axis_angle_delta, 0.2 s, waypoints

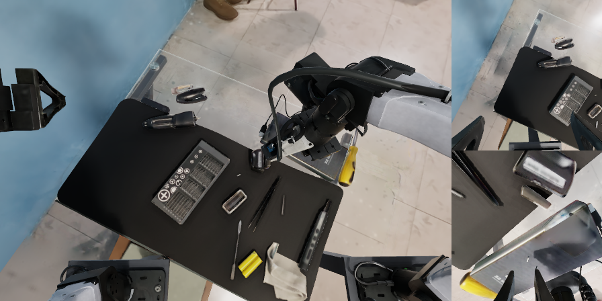R 299 -106 74, 0 0 -100, 93 36 0, 20. L 279 348 317, 48 -2 -87, -2 -100 1, 92. Camera 118 85 587, 32 -2 -95, -1 -100 2

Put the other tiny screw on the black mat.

right position: 0.7 -1.3 -0.7; rotation: -0.38 -0.15 0.91 0.9; gripper: 2.0
left position: 0.0 0.0 0.0
